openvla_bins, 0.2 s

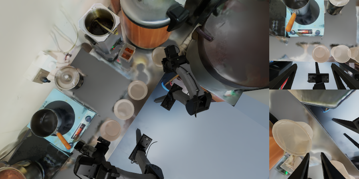R 217 -166 963, -6 -8 100, 23 97 9, 31. L -207 299 720, -38 -14 92, 54 -84 10, 92. Camera 1055, 0 -13 -99

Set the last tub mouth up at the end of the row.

128 128 129 128 128 127 90 128 128 128 128 128 128 255
